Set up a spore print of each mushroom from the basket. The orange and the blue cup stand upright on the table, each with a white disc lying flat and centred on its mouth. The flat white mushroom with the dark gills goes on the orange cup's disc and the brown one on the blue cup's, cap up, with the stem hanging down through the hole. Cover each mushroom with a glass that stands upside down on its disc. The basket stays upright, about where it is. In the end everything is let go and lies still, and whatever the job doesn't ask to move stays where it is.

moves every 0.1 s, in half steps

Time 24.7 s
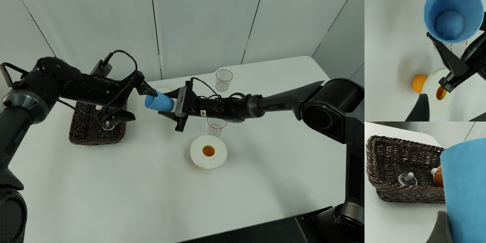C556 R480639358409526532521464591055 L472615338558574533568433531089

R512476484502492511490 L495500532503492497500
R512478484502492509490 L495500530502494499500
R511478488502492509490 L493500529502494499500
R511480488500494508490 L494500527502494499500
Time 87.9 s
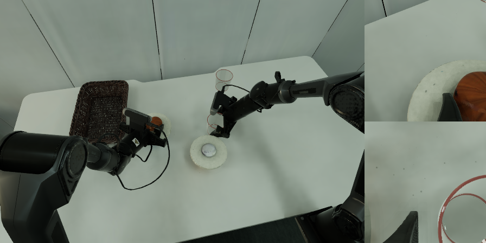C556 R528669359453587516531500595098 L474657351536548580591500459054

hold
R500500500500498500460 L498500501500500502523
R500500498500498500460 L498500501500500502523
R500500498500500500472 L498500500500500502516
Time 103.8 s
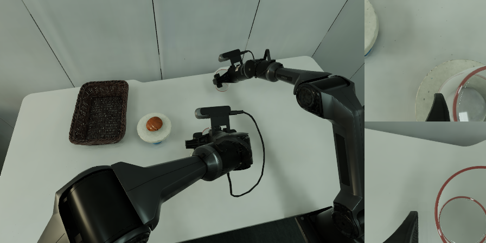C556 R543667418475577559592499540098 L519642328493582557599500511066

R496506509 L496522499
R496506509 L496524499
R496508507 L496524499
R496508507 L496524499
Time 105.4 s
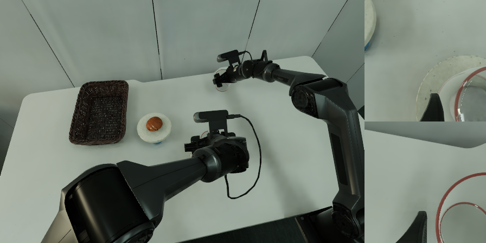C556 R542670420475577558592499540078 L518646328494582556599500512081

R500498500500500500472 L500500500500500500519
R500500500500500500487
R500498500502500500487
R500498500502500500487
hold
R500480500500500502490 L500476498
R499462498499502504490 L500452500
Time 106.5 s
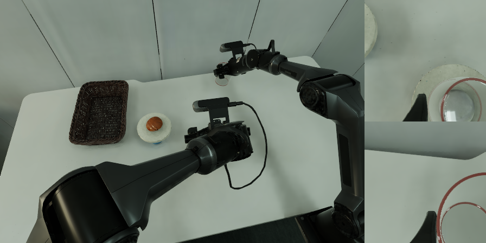C556 R540657417471577557594511534071 L518635330498584555599493513091

R487438460476524540490 L477442536496484462500
R485444458474524541490 L479454538495484458500
R484450455472522541490 L487460540498486456500
R482450455472522543490 L487464540498486456500
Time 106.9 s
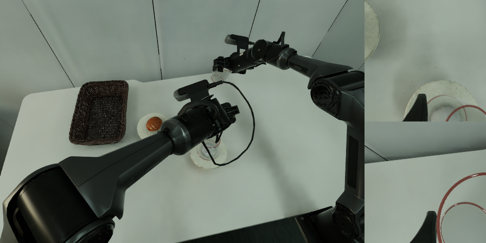C556 R536648411461577551592534519071 L514629336511584553593473524091

R482452455472522543490 L487468538498486456500
R482454455470522540490 L485470538496484456500
R480458454468520540490 L485470538496484456500
R478460452468518540490 L485468538498484456500
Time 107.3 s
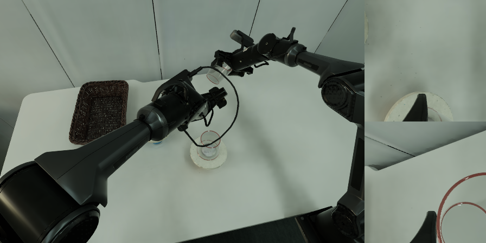C556 R532641404450575544584555502071 L511626343524582552582454534091

R478462452468516540490 L486466536500486457500
R478462452466516539490 L485466538500486457500
R478464454466516541490 L487466536499486459500
R478464454464516541490 L487466536501486461500
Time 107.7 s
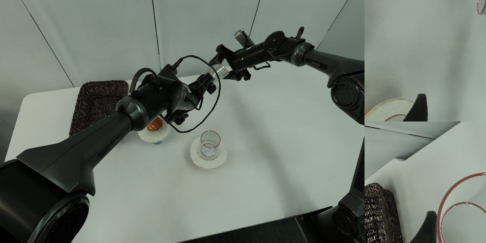C556 R528636396439570536570569484071 L509622349537576553566438542091

R476466453464514539490 L486466534500486463500
R476466453464514539490 L486468534500488465500
R476468453462512538490 L486470532500488465500
R478468454462512538490 L486472532501488467500
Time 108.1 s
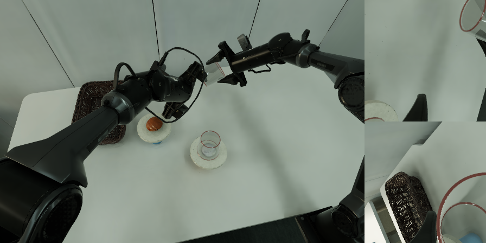C556 R524632390429564530554576465071 L506618353547568555550427547091

R479468456462512538490 L486474534501486467500
R479468458462512538490 L486478534499486469500
R480468462462512538490 L484482533499488469500
R484470463460512538490 L484482533499488469500
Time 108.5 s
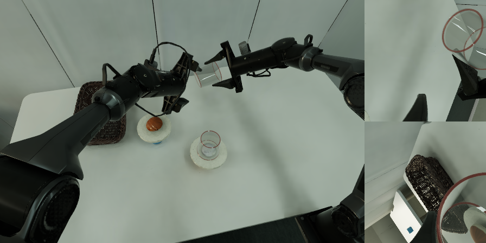C556 R520628383420555523537576446071 L505615358554560559534421550091

R489476475473508529490 L490484524501492478500
R491476477473506527490 L492486519500492482500
R492476480475506527490 L492486517499494485500
R494478480476506525490 L493490513501496488500
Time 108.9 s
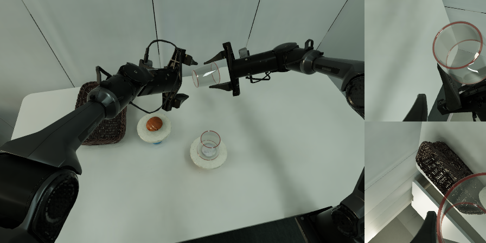C556 R519627380414548520525571434071 L503614361557555561523418552091

R494478482478506524490 L493490513500496490500
R495478485479506522490 L495488511500496490500
R495478485478506524490 L495490511501496488500
R495480485476506525490 L497488512501498488500
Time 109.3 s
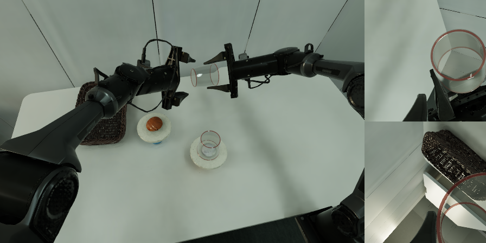C556 R517625378411542519515566426071 L502613363559552562518417553091

R497478485473506527490 L497486512501498488500
R497478485473508527490 L495488511499498487500
R498482489481506520490 L498488508500498492500
R499484494489502514490 L501488506501500494500
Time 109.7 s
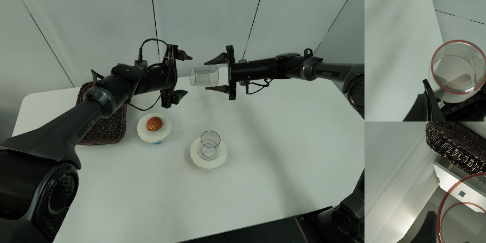C556 R517624376408536518506558418071 L501613365559550564512417554091

R501484496496500509490 L501490504
R501484496496498509490 L503490503
R503486497496500507490 L501490502
R503486497498500508490 L501490502
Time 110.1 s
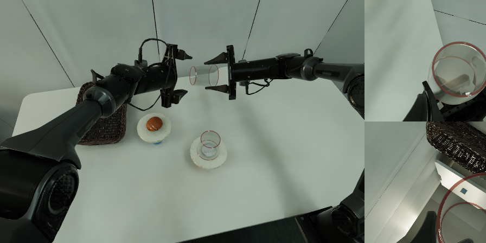C556 R517624376408534518505556418071 L501612365559549564512416553091

R502490499499500506490 L502490500
R502492499 L502494500
R500496498
hold
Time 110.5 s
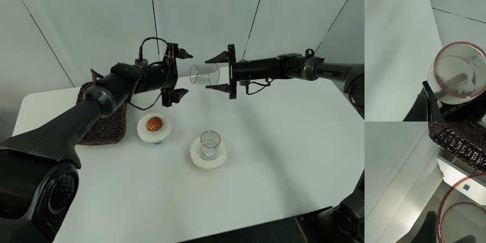C556 R517623376407532518504556417071 L502611365560548564512416553091

hold
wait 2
L516514512
L530528521500502498500
L526526520
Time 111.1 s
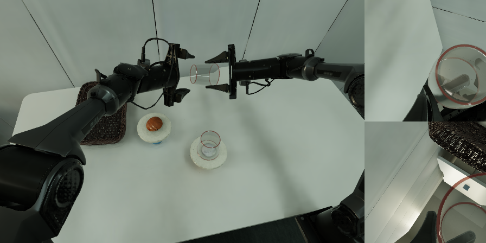C556 R517623376407532518504556417071 L504614367561548563511416553091

L528526519
L524520520
L519514517
L517512516
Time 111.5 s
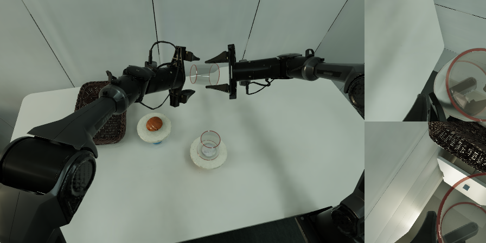C556 R517623376407532518504556417071 L507617369562548562511416553091

L516512518
L515510516
L513510513
L512508511
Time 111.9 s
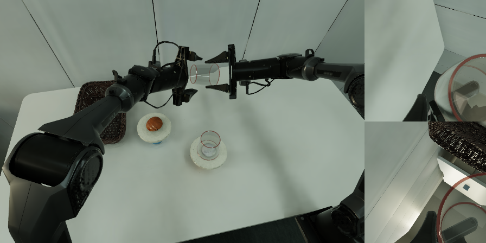C556 R517623376407532518504556417071 L509619372562548562512416553091

L512508511
L510508511
L510510511
L510508511
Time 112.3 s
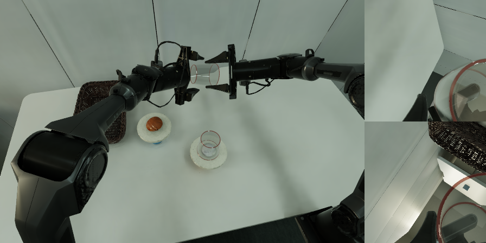C556 R517623376407532518504556417071 L511620373562547562511416553091

L506506508
L503504503
L502504500
hold
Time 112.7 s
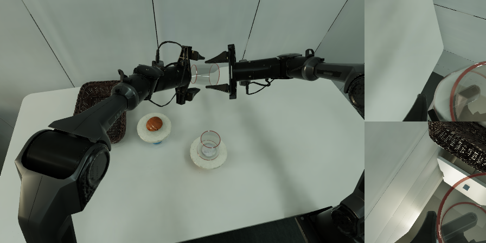C556 R517623376407532518504556417071 L511620374562547563511416553091

hold
hold
hold
hold
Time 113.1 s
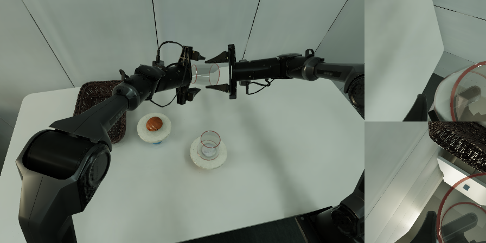C556 R517623376407532518504556417071 L511620374561548563511416553091

L500502500498500500460
L500502500498500500460
L500500500500500500472
L500498500500502498484
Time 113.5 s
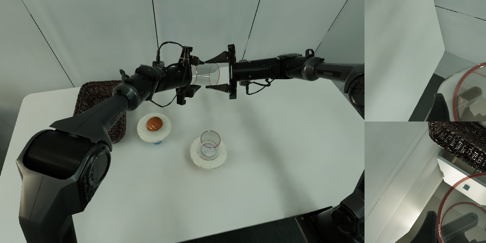C556 R517623376407532518504556417071 L511621374561548563511416553066

L500498500500502498484
L500500500500502500484
hold
hold
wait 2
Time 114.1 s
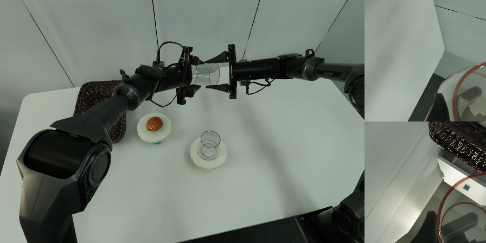C556 R517623376407532518504556417071 L512621374561548563511416553066

R500500500500500500529
R500500500500500500529
R500500500500500500521
L500496500
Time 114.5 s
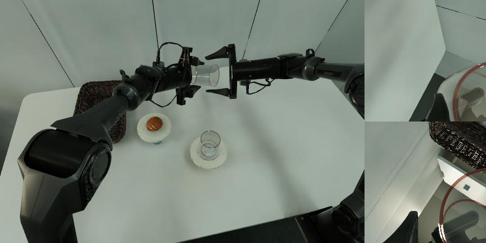C556 R517622376407532518504556417099 L511621374561548562511416554066

L500494500
L500494500
L500496500
R519496496 L486490489502500500490
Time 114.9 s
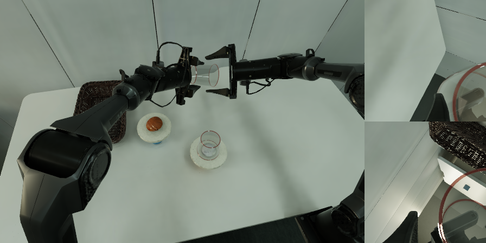C556 R517622376407532518503556417099 L511621374561548562512416553066

R537490490 L472484479501500504490
R551492477502496492500 L459486464502506517490
R555498468506494485500 L449492455504510528490
R546510453510490476500 L450508458504514538490
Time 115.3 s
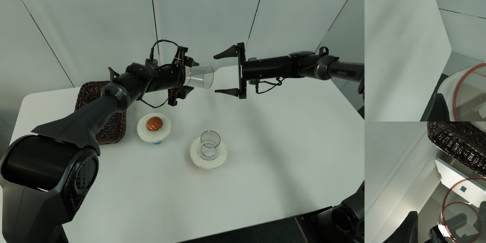C556 R524620373408535518506558419099 L505619370559553561522417550066

R537520447511486470500 L455518463503514542490
R527526447514484468500 L458526468502514544490
R522532450516486465500 L460528470502514544490
R521534456518488465500 L460528470504514546490
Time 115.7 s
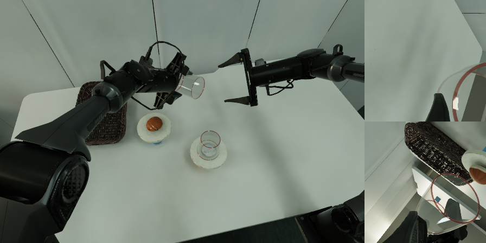C556 R529622364413548513522562424099 L498622365551565557546424546066

R522534460521488464500 L462526469504516546490
R521532462520488466500 L462524469504516546490
R525530465522486466500 L464524469504516546490
R526528467524486467500 L462524471504516546490
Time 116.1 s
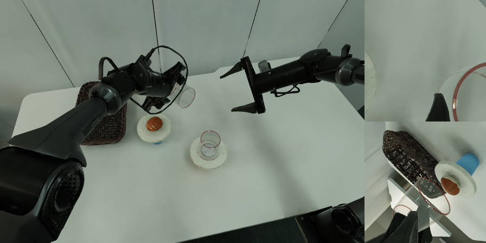C556 R532625358421561513538564433099 L492625360538575554568438539066

R528528469524486467500 L462524471504516546490
R529526472524488467500 L462524471506516545490
R532524477526488467500 L462524471506516545490
R531520481525488471500 L463522473506516545490
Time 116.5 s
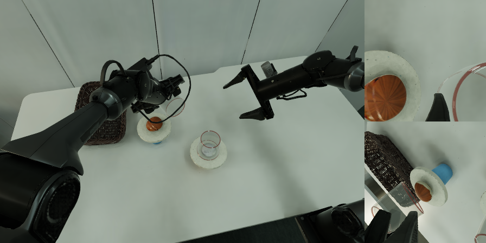C556 R536628352431571515553564445099 L485629356523582553585457530066

R530518484525488473500 L463520475506516545490
R527516488522490474500 L465518475506516543490
R525514489522490476500 L467518476505516540490
R519510496516494483500 L479512483504512528490
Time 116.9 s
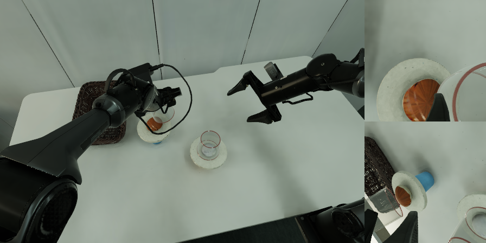C556 R540629349438577519564562455099 L478632353508584553595477521066

R515508499513496487500 L483510486503510523490
R512508501511496488500 L485508486503508521490
R510508502511496490500 L489508487504508517490
R510506500511496490500 L491506488503506515490
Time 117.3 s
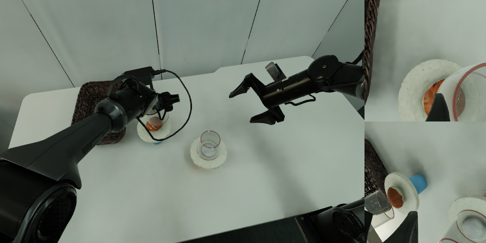C556 R542630348441578520567561459099 L475633351501584554598489516066

R512506501511496490500 L493506488503506513490
R512506501513496489500 L494506488503506513490
R512506501513496489500 L493508488503506513490
R512506501513496489500 L492508490501506513490
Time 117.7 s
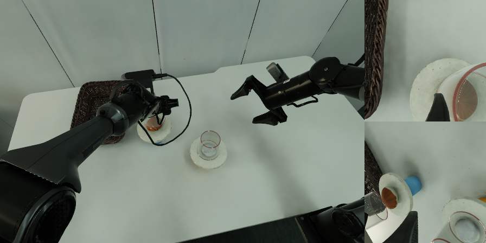C556 R543630347444580522571560463099 L473634350496583555599496513066

R512506501513494489500 L494506490501506513490
R509504504510496492500 L498504491502506509490
R507504506508498494500 L500504490
R504504507505500495500 L502502492
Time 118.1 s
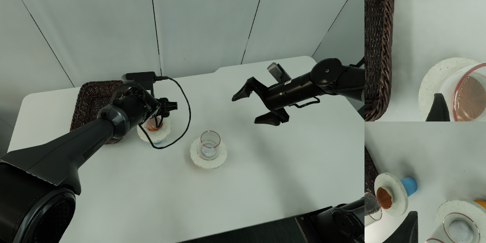C556 R544630347446581523573559466099 L472634349493583556599501511066

R503504507505500495500 L505502495
R503504507 L507502496
R503504507 L507502496
R503504505 L507500497
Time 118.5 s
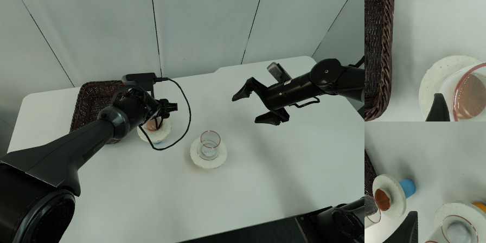C556 R545630347447581525574559467099 L472635349493583556599501511066

L504498499
hold
hold
hold
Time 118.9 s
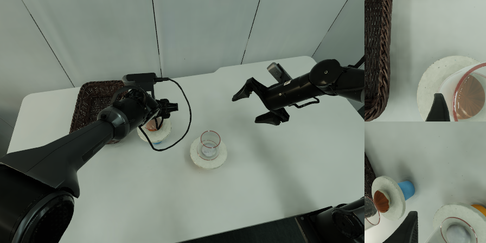C556 R545631347447581525574558467099 L473634349494582556599501510066

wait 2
L499516512
L498528524500498498490
L499528522
L498532518
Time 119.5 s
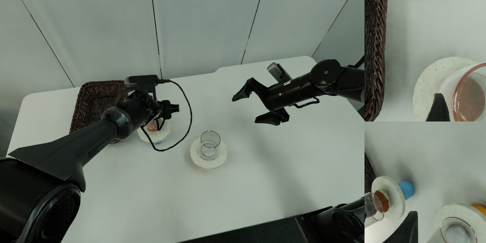C556 R545631347447581525574558467099 L474638350494583556599500510066

L496530516
L495524513
L494528507
L493530503
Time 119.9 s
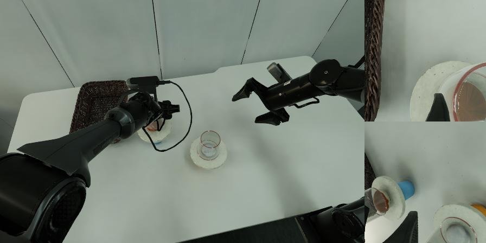C556 R545631347447581525574558467099 L474640352495582557599499510066

L494528501
L494526501
L494524501
L491526502
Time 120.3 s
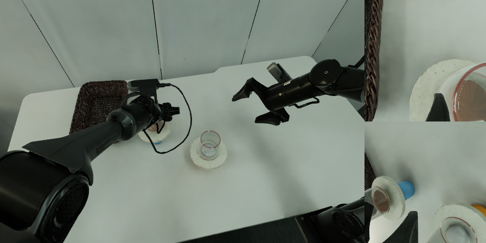C556 R545631347447581525574558467099 L474643352495582558599499510066

L492526500
L492526500
L494526501
L494522501
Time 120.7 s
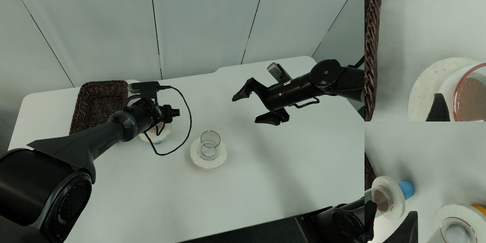C556 R545631347447581525574558467099 L474645352495582558599499510066

L492518500
L492514500
L492512500
L492512500
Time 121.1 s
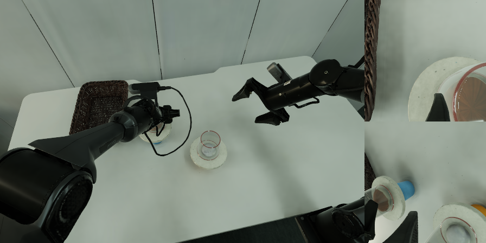C556 R545631347447581525574558467099 L474645352495582558599499510066

L492512500
L494510501
L496506501
L498504500
L498504500
L498504500
L498504500
L498504500
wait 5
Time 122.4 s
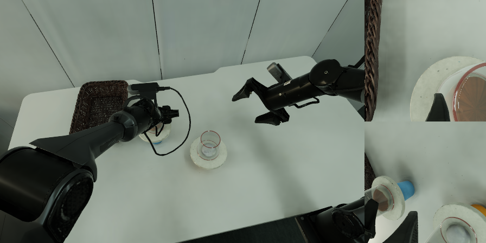C556 R545631347447581525574558467099 L473646352494582557599499511066

L500502500500500502527
L500502500500500502527
L500502498500500500519
L500490500
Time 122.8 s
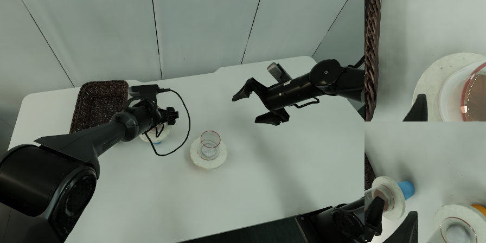C556 R545631347447581525574558467099 L473648352494583556599500511091

L502488500
L502488500
L502488500
L504472484
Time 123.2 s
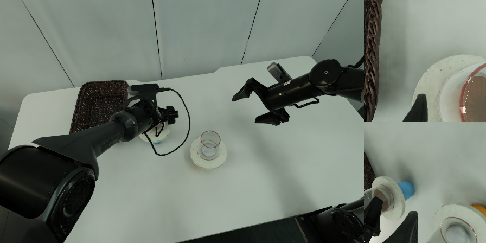C556 R545631347447581525574558467099 L473647352494582557599500511091

L505456468
L503446453
L505444442
L503450435
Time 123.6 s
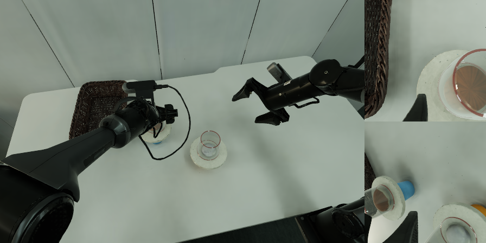C556 R545631347447581525574558467099 L473637346494581558599499512091

L499454432
L496458429
L494460427
L496466431
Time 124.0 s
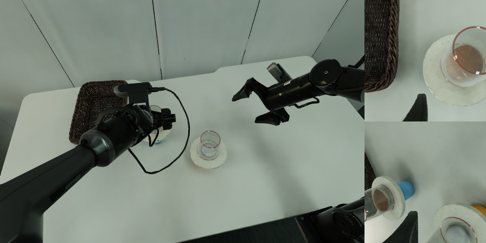C556 R545631347447581525574558467099 L472630336494581558599499512091

L496470437
L496478448
L498482454
L499486461
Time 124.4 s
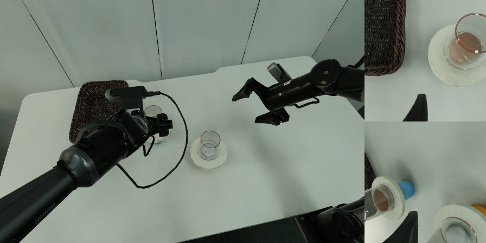C556 R545631347447581525574558467099 L470624327493581558599499512091

L500488465494502501500
L502492474
L503496478
L504496482
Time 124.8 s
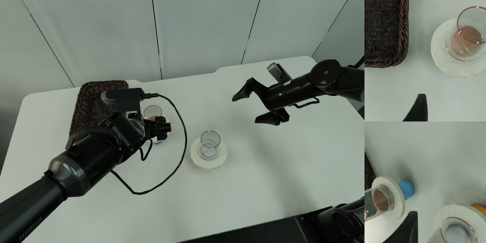C556 R545631347447581525574558467099 L469621324493582557599500512091

L504496482
L504498482
L504498482
L506502485
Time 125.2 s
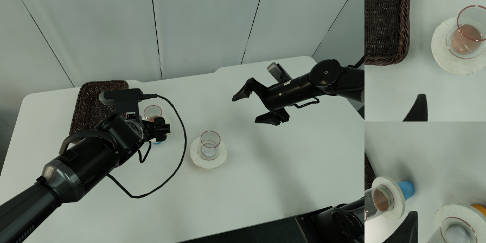C556 R545631347447581525574558467099 L469620322493582557599500512091

L507504489
L506506491
L506506493
L506506493
L505504495
L505504495
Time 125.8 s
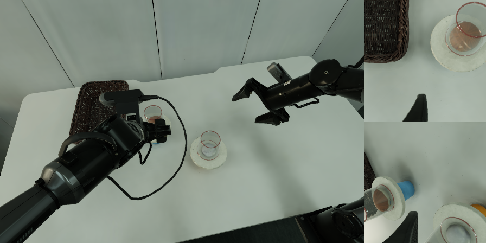C556 R545631347447581525574558467099 L469620321494582557599500512091

L503502497
hold
hold
hold
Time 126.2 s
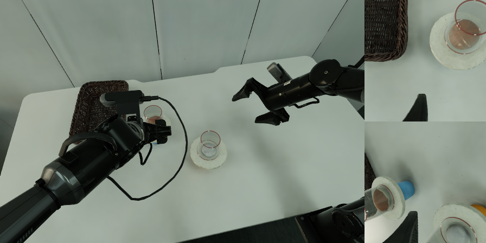C556 R545631347447581525574558467099 L470620321494582556599500511091

hold
hold
hold
hold
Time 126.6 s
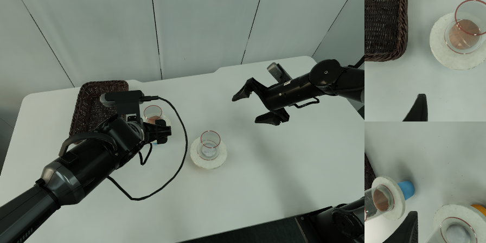C556 R545631347447581525574558467099 L470620321494582556599500511091

hold
hold
hold
hold
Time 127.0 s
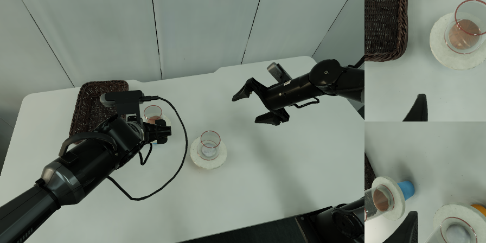C556 R545631347447581525574558467099 L470620321494582556599500511091

hold
hold
hold
